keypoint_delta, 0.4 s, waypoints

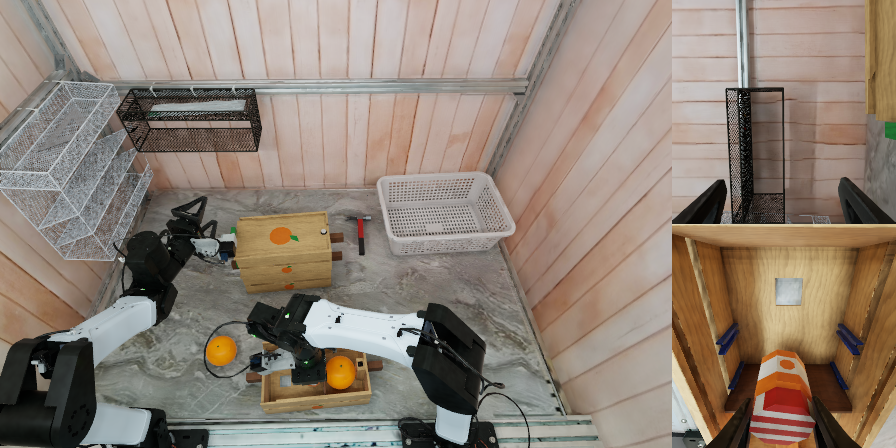R -51 796 247, 4 100 -1, -10 2 99, 43. L -299 631 550, 34 1 94, -1 100 0, 77. Camera 882, 0 77 63, 100 0 0

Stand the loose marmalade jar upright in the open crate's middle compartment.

R502516502490501514494499494 L500500500500504500500495500
